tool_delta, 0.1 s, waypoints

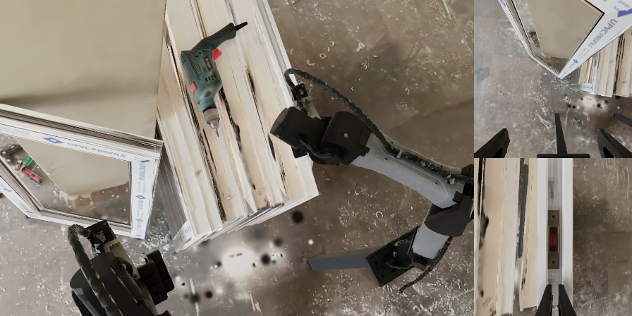R 349 835 335, 18 83 53, 89 -37 28, 8. L -37 698 14, -21 88 42, 89 0 45, 88. Camera 1622, 21 94 29, 98 -22 0

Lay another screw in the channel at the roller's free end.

R502504485502501499514 L500500500499500500501
